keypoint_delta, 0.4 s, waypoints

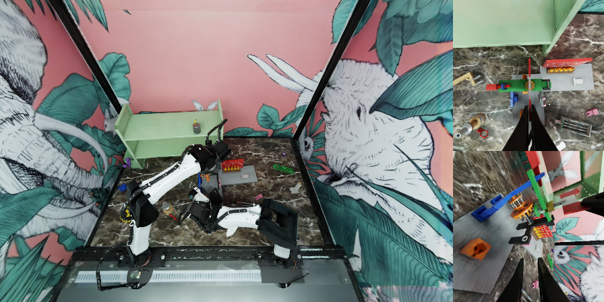R -42 772 369, 8 39 92, 46 -83 31, 19. L -66 685 457, -6 87 49, 100 2 9, 2. Camera 891, 2 77 63, 100 -2 0

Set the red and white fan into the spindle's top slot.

R500500500498504499502496501 L500514499496500497505501498
